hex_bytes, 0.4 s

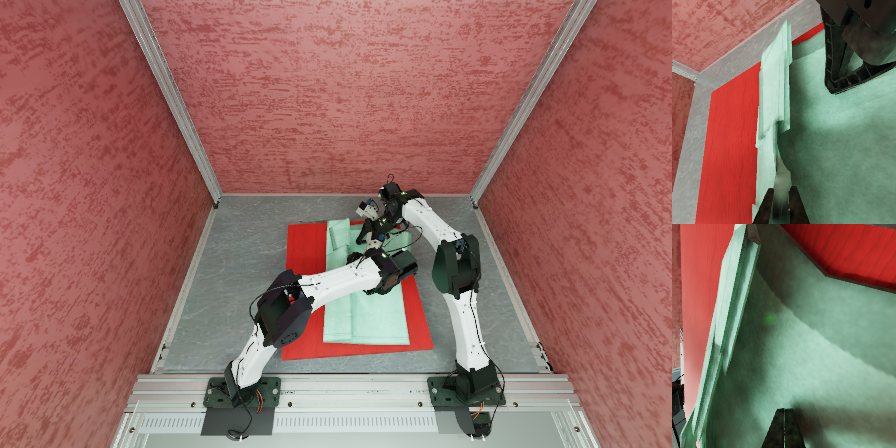R 90 775 549, -69 71 -12, 64 68 36, 0. L 56 730 450, -37 58 73, 82 56 -3, 11. Camera 887, 1 78 63, 100 -1 0

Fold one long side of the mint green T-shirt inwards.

800800800800800800FFF7F88057FC7FD7FD813FFF
